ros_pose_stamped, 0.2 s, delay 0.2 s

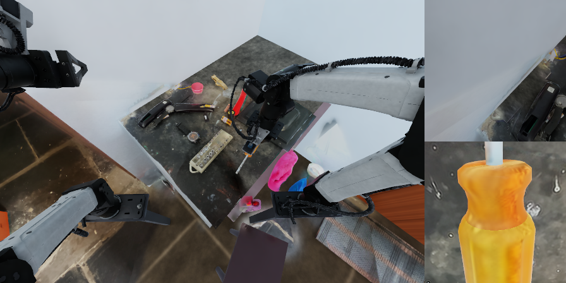R 214 -173 76, -1 0 -100, 59 81 0, 31. L 268 347 320, 84 -1 -54, -3 -100 -1, 94. Camera -78 2 565, 50 -2 -87, -2 -100 1
right_pose: {position: {x: 0.2145, y: -0.1727, z: 0.0757}, orientation: {x: -0.311, y: -0.950, z: 0.001, w: 0.005}}
right_gripper: {position: 0.0313}
left_pose: {position: {x: 0.2682, y: 0.3473, z: 0.3200}, orientation: {x: 0.878, y: -0.015, z: 0.478, w: 0.000}}
left_gripper: {position: 0.0940}

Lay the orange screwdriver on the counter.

right_pose: {position: {x: 0.2159, y: -0.1718, z: 0.0373}, orientation: {x: -0.311, y: -0.950, z: 0.001, w: 0.005}}
right_gripper: {position: 0.0242}
left_pose: {position: {x: 0.2682, y: 0.3473, z: 0.3202}, orientation: {x: 0.878, y: -0.015, z: 0.479, w: 0.000}}
